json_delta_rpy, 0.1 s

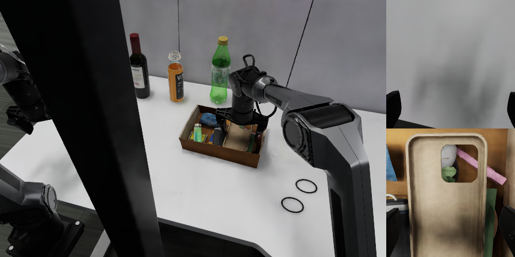R 425 -56 62, 24 -1 -97, -2 -100 1, 89. L 211 422 131, 15 8 -99, 23 -97 -4, 99. Camera -183 -91 653, 68 20 -70, 29 -96 0

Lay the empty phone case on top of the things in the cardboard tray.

{"right": {"position": {"x": -6.5, "y": -4.1, "z": 16.7}, "rotation": {"roll": 0.2, "pitch": -0.3, "yaw": -0.1}, "grip": 1.00}}
